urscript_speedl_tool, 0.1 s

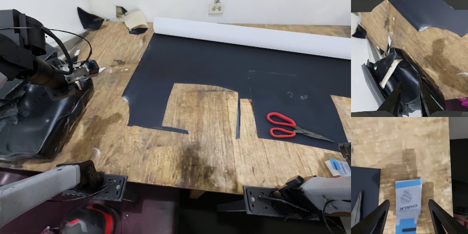R 577 509 123, 39 92 -8, -18 -1 -98, 77. L -353 324 346, -22 81 54, 43 58 -69, 35. Camera 553, -3 83 56, 100 3 0

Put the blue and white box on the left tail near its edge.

speedl(in_tool([-0.002, -0.002, 0.031, 0.00, 0.00, 0.00]), a=5) # right
rq_move(39) # right
speedl(in_tool([0.000, 0.000, 0.000, 0.00, 0.00, 0.00]), a=5) # left
rq_move(156) # left
